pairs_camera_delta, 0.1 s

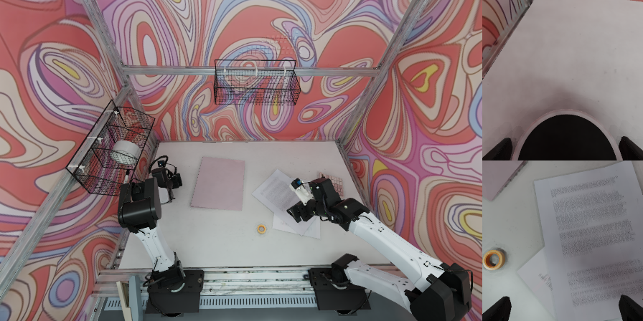R 226 182 792, -34 15 93, 82 -44 37, 88. L -371 90 1005, -23 -24 94, 96 -20 18, 87. Camera 873, 1 -63 -78

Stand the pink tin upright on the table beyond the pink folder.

R: position x=+0 y=+0 z=+0 rotation rx=+0.1 ry=-0.1 rz=+0.0 grip=+1 | L: position x=+0 y=+2 z=+1 rotation rx=-0.5 ry=-0.1 rz=-0.6 grip=-8
